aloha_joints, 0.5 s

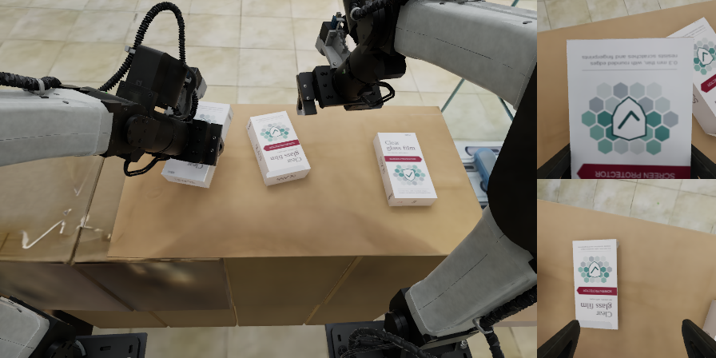R joints 7 96 73 -45 -8 -2, 382 -163 128, 36 20 -91, 22 -97 -12, 93. L joints -26 90 49 -13 2 -10, 344 67 76, 51 -28 -81, -32 -94 13, 81. Camera -52 -20 558, 55 -6 -84, -5 -100 4
[-0.453, 1.566, 0.849, -0.226, 0.028, -0.174, 0.86, 0.131, 1.669, 1.280, -0.784, -0.148, -0.034, 0.99]

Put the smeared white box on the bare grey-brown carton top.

[-0.244, 1.444, 0.753, -0.333, 0.061, -0.032, 0.84, 0.205, 1.664, 1.211, -0.664, -0.099, 0.044, 1.00]
